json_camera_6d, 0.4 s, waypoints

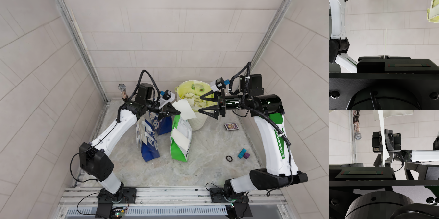R 162 -24 582, -93 4 38, -23 72 -65, 77. L 65 15 657, 97 22 4, 15 -75 64, 0. Camera 899, 1 -66 -76
{"right": {"position": [0.162, -0.024, 0.582], "rotation": [0.297, 0.689, 0.661, -0.233, 0.724, -0.649], "gripper": 0.077}, "left": {"position": [0.065, 0.015, 0.657], "rotation": [-0.177, 0.616, 0.767, 0.146, -0.755, 0.640], "gripper": 0.000}}

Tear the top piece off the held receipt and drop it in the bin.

{"right": {"position": [0.130, -0.032, 0.589], "rotation": [0.302, 0.687, 0.661, -0.231, 0.725, -0.649], "gripper": 0.075}, "left": {"position": [0.068, 0.022, 0.655], "rotation": [-0.173, 0.641, 0.747, 0.181, -0.725, 0.664], "gripper": 0.000}}
